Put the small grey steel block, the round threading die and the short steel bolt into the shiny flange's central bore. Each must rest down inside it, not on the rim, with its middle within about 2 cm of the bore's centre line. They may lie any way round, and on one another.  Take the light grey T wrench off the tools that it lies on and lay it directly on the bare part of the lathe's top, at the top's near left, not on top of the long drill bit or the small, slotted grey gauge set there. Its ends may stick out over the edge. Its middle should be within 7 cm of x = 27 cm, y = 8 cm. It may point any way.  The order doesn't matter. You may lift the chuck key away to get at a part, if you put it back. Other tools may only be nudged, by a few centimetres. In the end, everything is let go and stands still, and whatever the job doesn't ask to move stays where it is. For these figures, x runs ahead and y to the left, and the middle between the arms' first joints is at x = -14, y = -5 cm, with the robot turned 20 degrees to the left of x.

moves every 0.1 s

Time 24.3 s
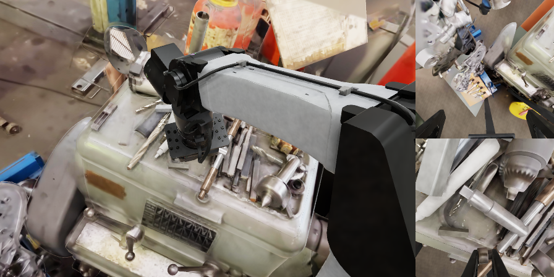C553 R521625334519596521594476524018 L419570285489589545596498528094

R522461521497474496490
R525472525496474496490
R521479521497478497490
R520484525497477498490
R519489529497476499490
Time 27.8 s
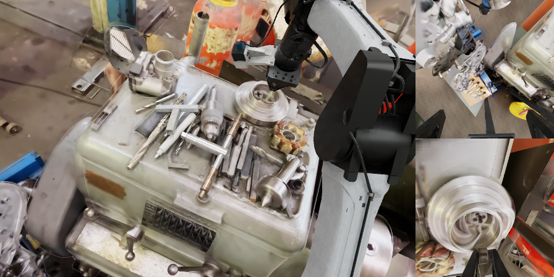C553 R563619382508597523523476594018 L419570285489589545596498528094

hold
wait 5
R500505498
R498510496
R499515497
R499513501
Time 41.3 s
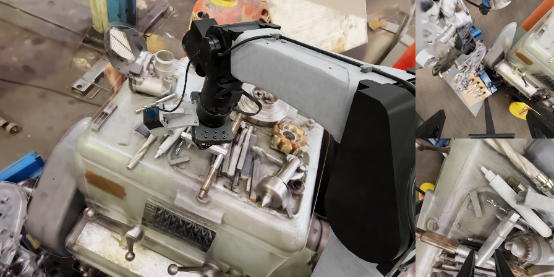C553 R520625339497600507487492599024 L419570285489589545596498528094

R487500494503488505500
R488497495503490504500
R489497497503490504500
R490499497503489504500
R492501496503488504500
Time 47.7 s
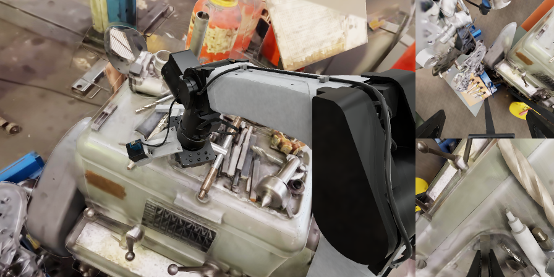C553 R512635337491599509466489594010 L419570285489589545596498528094

R514436510501505499491
R528434516501509498491
R537437520501511497491
R543459520500511497491
R544479518499509496491
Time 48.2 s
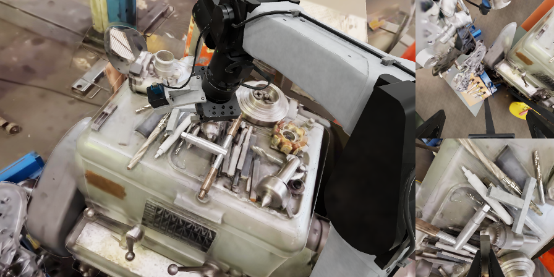C553 R522614348492599515480484597010 L419570285489589545596498528094

R541495517497507496491
R527501511497503497491
R525500516499502498491
R526498519500502498491
R531498527501504498491
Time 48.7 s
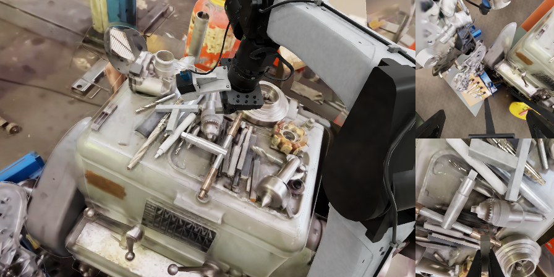C553 R534615356496599513488487598010 L419570285489589545596498528094

R526498520501503498491
R527499518501503498491
R527498519501502498491
R531498526501503498491
R525499520501502498491
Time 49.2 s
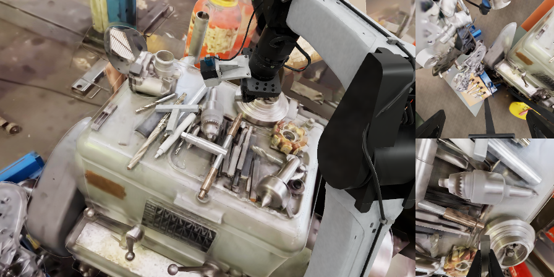C553 R545615366499599515496485599010 L419570285489589545596498528094

R526502518500503498491
R524503516500503498491
R524503519501503499491
R524503517500503498491
R519501512
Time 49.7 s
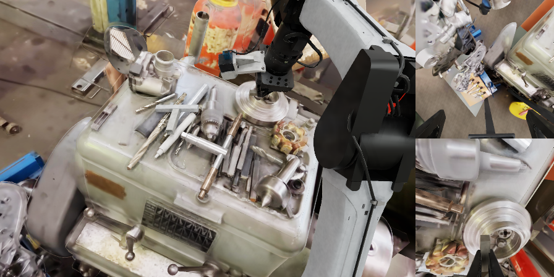C553 R554618374501599515502485599010 L419570285489589545596498528094

R514501509500500498491
R511501505500500499491
R510502505
R511502506
R511501506500500499491
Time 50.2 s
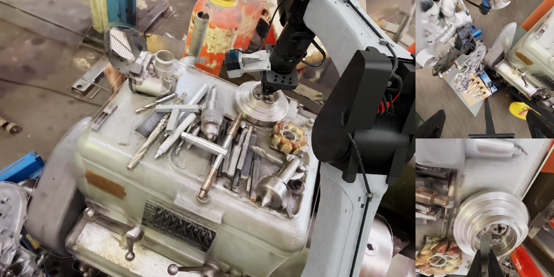C553 R558620377502599515504485599010 L419570285489589545596498528094

R509501505
R509500505500500499491
R508500504
R507500502
R505499500
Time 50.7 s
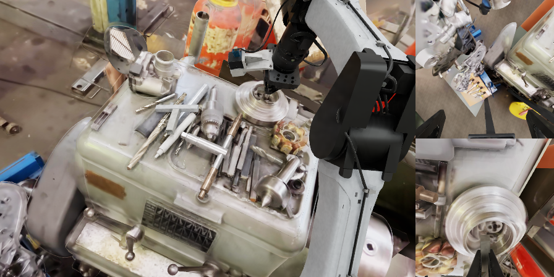C553 R560620379502599515505485599010 L419570285489589545596498528094

R504498499
R504498499
R504498499
R504498499
R503498500
R502498500
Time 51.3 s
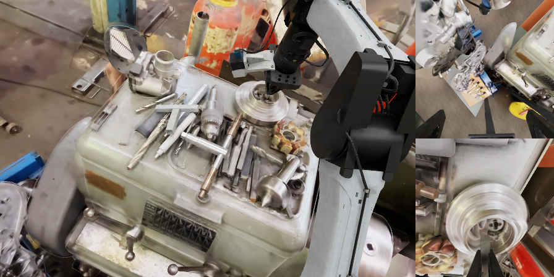C553 R561620378502599515504485599010 L419570285489589545596498528094

hold
hold
hold
R500506497
R500512495
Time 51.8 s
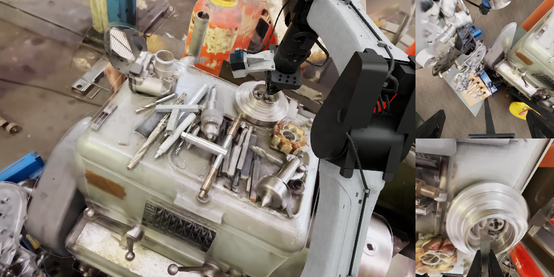C553 R561620378503599515504485599010 L419570285489589545596498528094

R501515496
R501507502503501500491
R499500504504501500491
R499500503503501500491
R500499502
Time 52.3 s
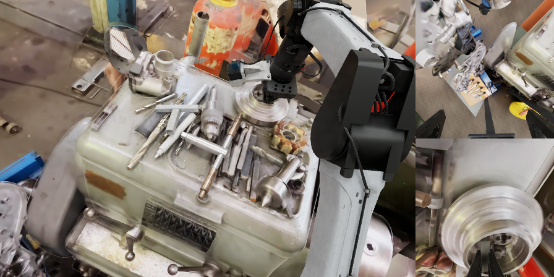C553 R561627378503599513504487599010 L419570285489589545596498528094

R499499500
R499499499502500500514
R499498499501500500507
R499497498501501500505
R500497494
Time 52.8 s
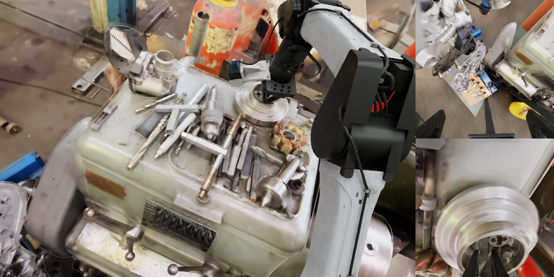C553 R561628379503599516504484599016 L419570285489589545596498528094

R499497495
R499497495
R500497495
R500490496
R499484496
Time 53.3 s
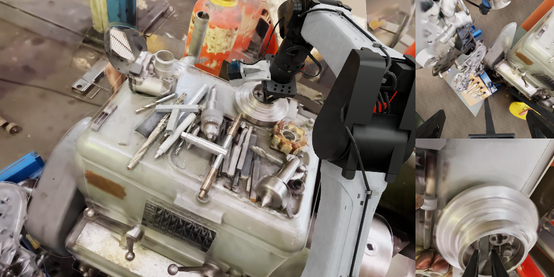C553 R561627379503599516504484599016 L419570285489589545596498528094

R499473494500504501500
R499464493502508501500
R496462493505515501500
R493463495508521501500
R482471495509525501523
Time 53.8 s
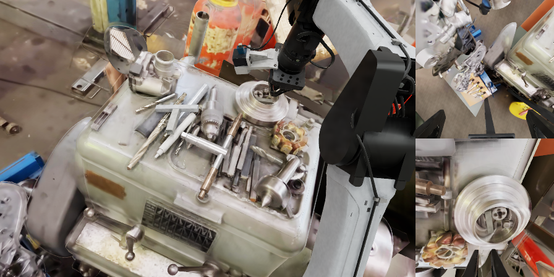C553 R562616374505598517519483597021 L419570285489589545596498528094

R470482492509527502523
R460493492509527502512
R456497494510528502500
R470496504510522502500
R472495506512524502500
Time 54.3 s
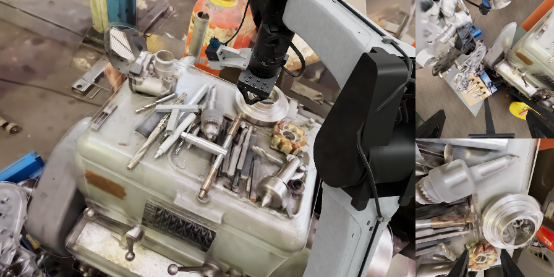C553 R547614367510598517542480589038 L419570285489589545596498528094

R470495505513526502500
R465495500513529502500
R456494500514529502500
R456494500514531503500
R459495499514532502500
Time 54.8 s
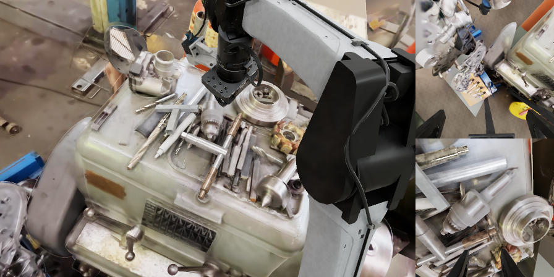C553 R534615363517596522565473571038 L419570285489589545596498528094

R461497498514533502500
R461498497513533502500
R460500498512533502500
R460504498511533502500
R462509496509531501500
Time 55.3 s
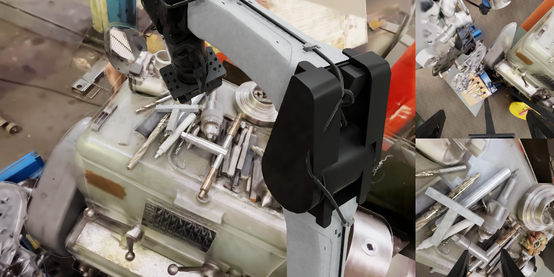C553 R516613358525593527587466537038 L419570285489589545596498528094

R467510495508528501500
R473509496507524500500
R483507499506518500500
R487508502506518500500
R488510503506517499500
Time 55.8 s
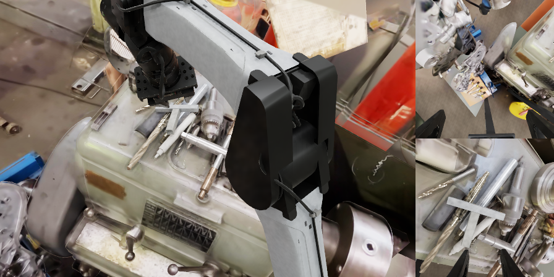C553 R507614355530592525593466514038 L419570285489589545596498528094

R486512504507516499500
R486513503506514499500
R491513503505513499500
R494513507506513499500
R497514508506514499500
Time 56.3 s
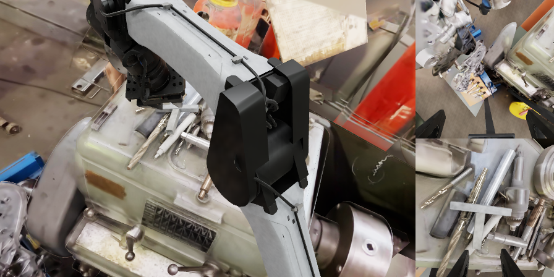C553 R504616354534591524594466497038 L419570285489589545596498528094

R497516508506514499500
R496513508505510499500
R496510507504506499500
R495507507504503499500
R496506507503501499500
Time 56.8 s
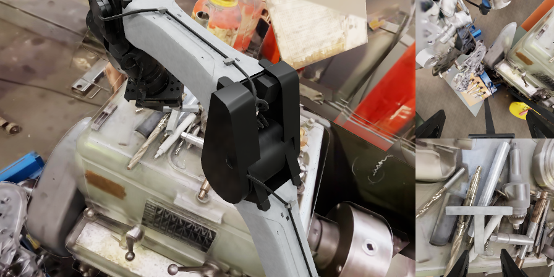C553 R504619354536591522593466485038 L419570285489589545596498528094

R495507507503500499500
R495506507503500498500
R495506507503500499500
R496505505
R498502503
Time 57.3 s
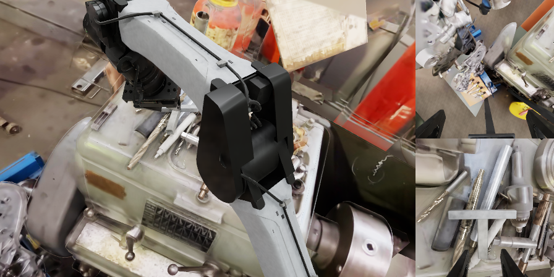C553 R503620356538590523592466484038 L419570285489589545596498528094

R499501502
hold
hold
hold
R501501498
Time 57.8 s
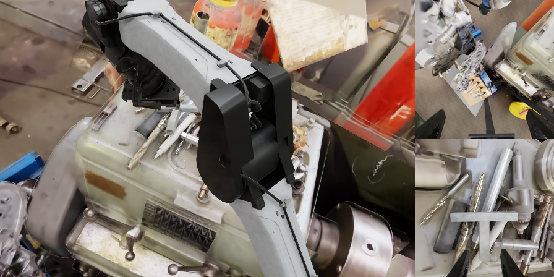C553 R503620356537589525593466483038 L419570285489589545596498528094

hold
hold
hold
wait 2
R503504498
R507509496
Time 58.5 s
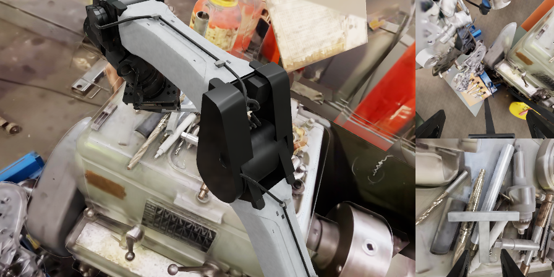C553 R504623355539589522592464484038 L419570285489589545596498528094

R508510498
R505503505503500503500
R500493510505500505500
R500492510505499505500
R502494509504499504500
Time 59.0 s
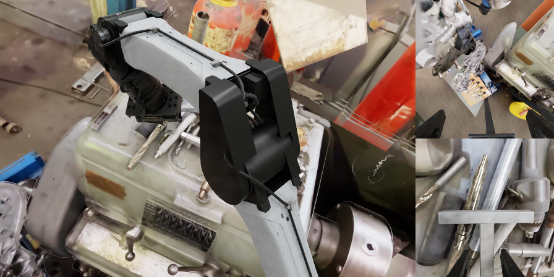C553 R505629354539589522592464485038 L419570285489589545596498528094

R504493508503500503500
R504493509502500503500
R504494509502500502500
R504495509
R504497508
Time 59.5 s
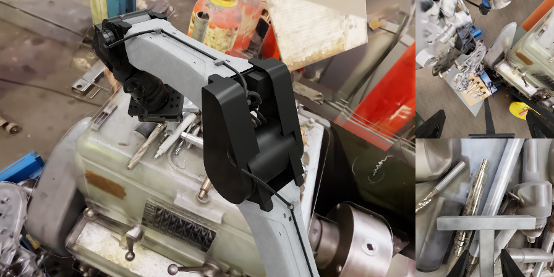C553 R505630355538589523592465484038 L419570285489589545596498528094

R503498508
R503499509
R503499508
R503499507
R503499506
R502499506
R503499506
R503499506
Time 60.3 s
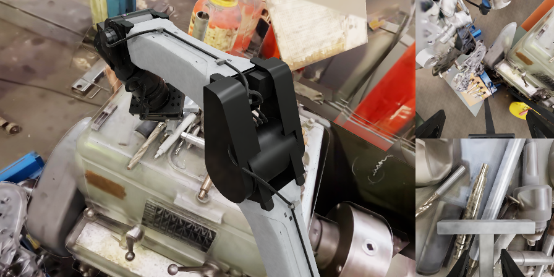C553 R506630356538590524592465484038 L419570285489589545596498528094

R502499505
R500499504
R499500502
hold
R500503499
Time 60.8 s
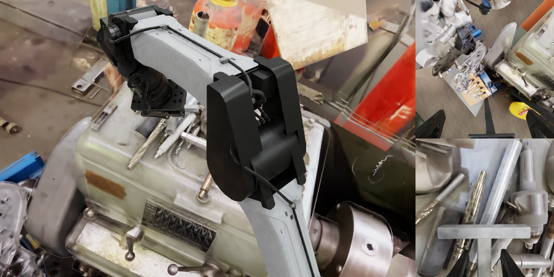C553 R506629358537590525593466484038 L419570285489589545596498528094

R500503499
hold
hold
hold
hold
R500500499500500500461
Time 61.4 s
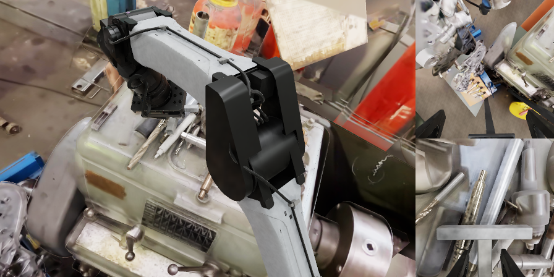C553 R506629358537590524593466484027 L419570285489589545596498528094

R500500499500500500461
R500500499500500500484
R500500499500500500485
R500500499500500500485
R500500499500500500485
R500490499
R501479499500499501490
R496471498500492503490
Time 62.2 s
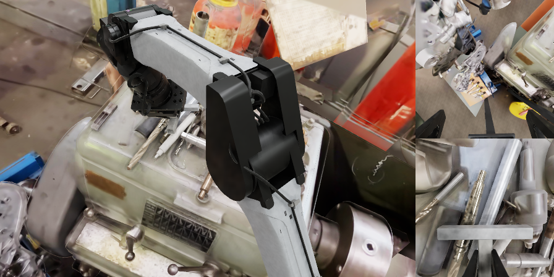C553 R506628358537590524593466485016 L419570285489589545596498528094

R491465496500485506490
R478468490501481509490
R466470486503479511490
R463476487503482511490
R455485485503481511490
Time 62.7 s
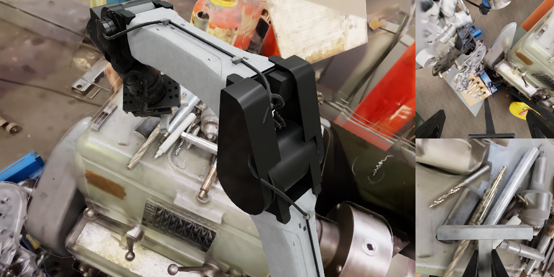C553 R501623354528592528596471502016 L419570285489589545596498528094

R454489485503480511490
R462488487503483511490
R459486488504481513490
R457486489505481514490
R461485491505483513490
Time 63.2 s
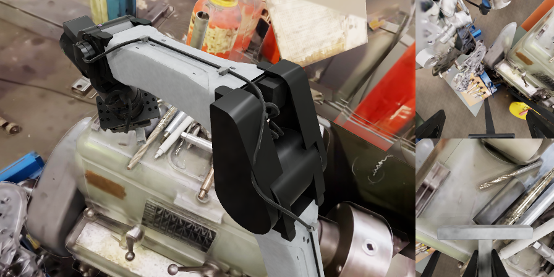C553 R487627347512594530594479526016 L419570285489589545596498528094

R463491493504483513490
R468494495504483513490
R473495497504484513490
R476490499505487512490
R477487502506488512490
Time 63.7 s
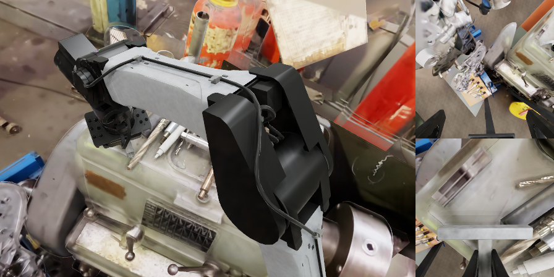C553 R481633344501595530590486541016 L419570285489589545596498528094

R479485504506489512490
R481486503505490511490
R483486504505492510490
R484487504505493510490
R486488504505493510490
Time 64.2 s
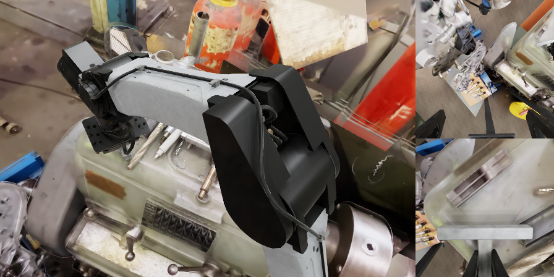C553 R479636343494595531586490549016 L419570285489589545596498528094

R487488504504493509490
R487485505504494509490
R488484504503496508490
R490484504503497507490
R492484503503498506490
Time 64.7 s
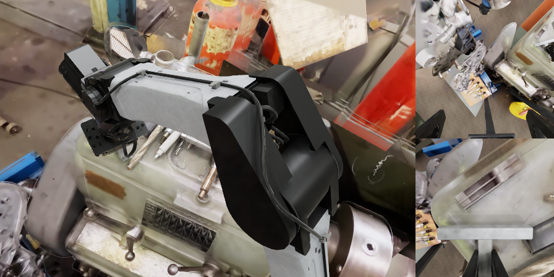C553 R477637343490595531584492553016 L419570285489589545596498528094

R493484503503499506490
R493484504503499506490
R493484504503499505490
R494486505503499505490
R496491504502500503490
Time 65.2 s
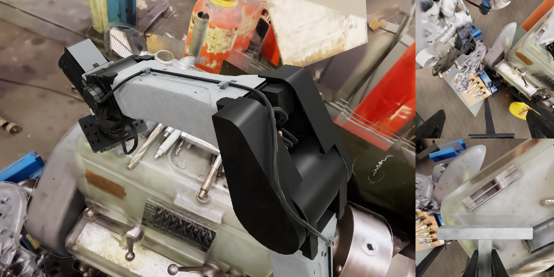C553 R476634344485593533584495554016 L419570285489589545596498528094

R498496502
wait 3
R501506499
R503512498
R502515499
R502514499
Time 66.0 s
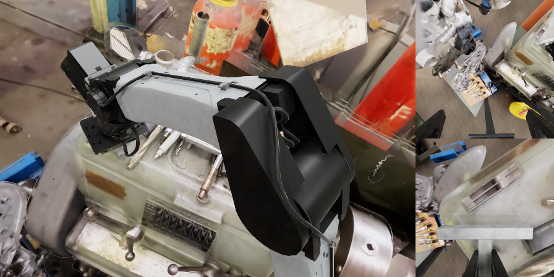C553 R476635343484593533584495554016 L419570285489589545596498528094

R500510501
R500511501
R502511499499500499514
R502510499499500499508
R502510499499500498506
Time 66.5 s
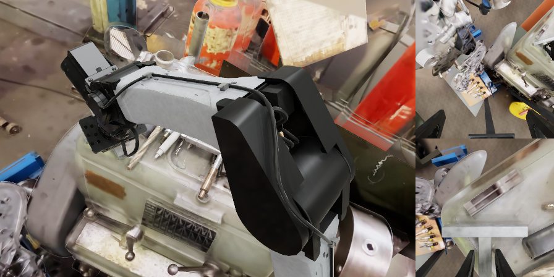C553 R475635345482592535584496554024 L419570285489589545596498528094

R504511498
R504511497498500497500
R505511497498500497500
R504510497498500498500
R503503498
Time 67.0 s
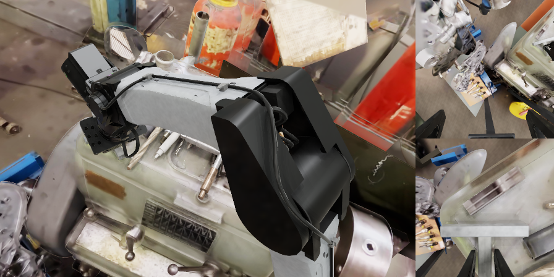C553 R475636344483592535584495554023 L419570285489589545596498528094

R501495500
R501483500
R501472499499499498500
R504456498500494495500
R509443495501490491500
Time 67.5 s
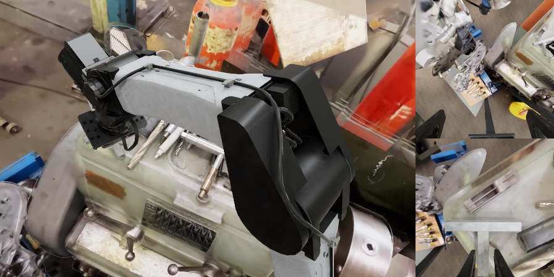C553 R476631344485593533582494556023 L419570285489589545596498528094

R523447500501487489500
R536455505501486488500
R543467508501487488500
R545478512501488488493
R542482514501487489493
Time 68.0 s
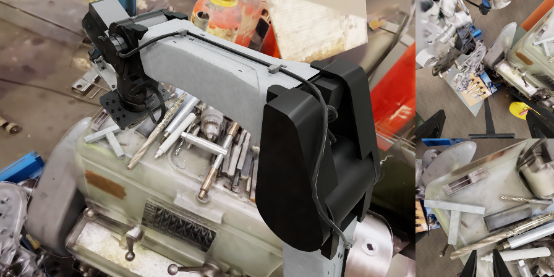C553 R488621348493595530572484567018 L419570285489589545596498528094

R540483515502487490500
R541483517502486491500
R541482517503486491500
R540484516503486491500
R540485515502486491500
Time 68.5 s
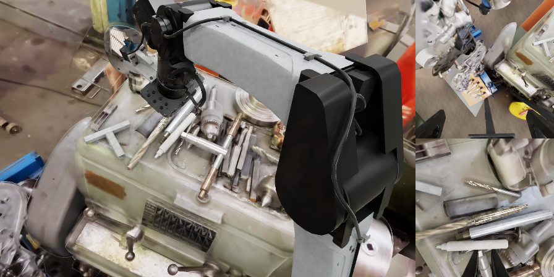C553 R505619357499595531561476576017 L419570285489589545596498528094

R541488515502486490500
R541489514501486490500
R541488515501486490500
R540489515501485490500
R540489516501485490500
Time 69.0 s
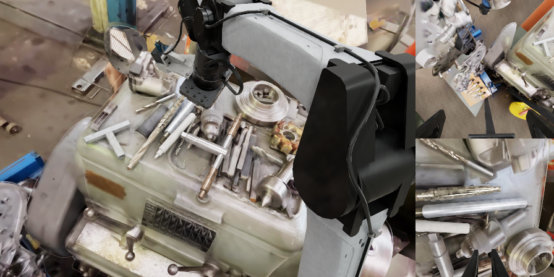C553 R522619364506595531547470583017 L419570285489589545596498528094

R539488517502486491500
R538488519502486491500
R537488521502486491500
R536489523503486491500
R537494523502486490500
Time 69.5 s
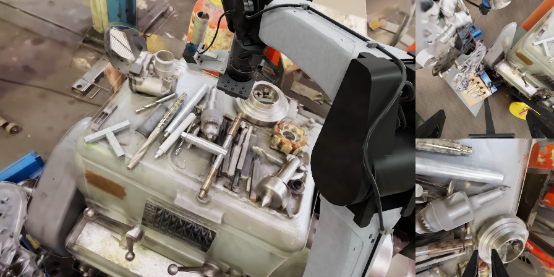C553 R538616370510594533533466588017 L419570285489589545596498528094

R537499522501486490500
R535503523500486490500
R532504522501486491500
R526504520501488492500
R521503516501489493500
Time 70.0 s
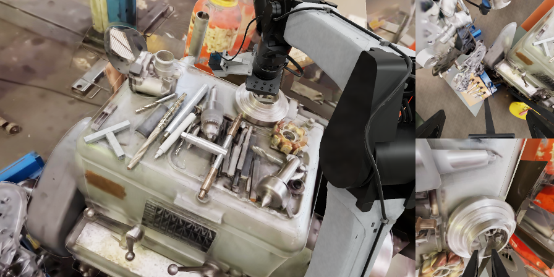C553 R554619378516592534516463592017 L419570285489589545596498528094

R514502513501491495500
R510502512501493496500
R509502511501494497500
R508503509501495497500
R507503509501496497500
